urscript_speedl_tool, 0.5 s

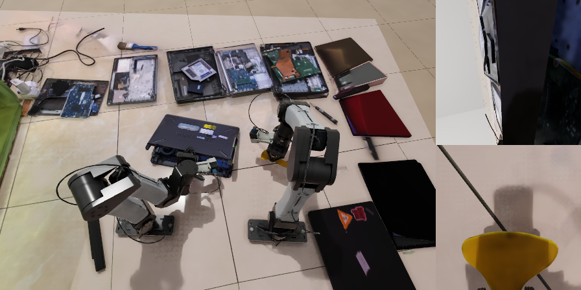R 212 818 419, -11 98 -16, 43 19 88, 27. L -107 796 438, 8 29 95, -8 95 -29, 2. Camera 882, 0 87 50, 100 0 0

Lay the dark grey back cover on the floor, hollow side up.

speedl(in_tool([-0.014, -0.071, 0.018, -0.12, 0.05, 0.65]), a=5) # right
rq_move(255) # right
speedl(in_tool([0.005, -0.130, 0.001, -0.02, 0.01, 0.01]), a=5) # left
rq_move(255) # left
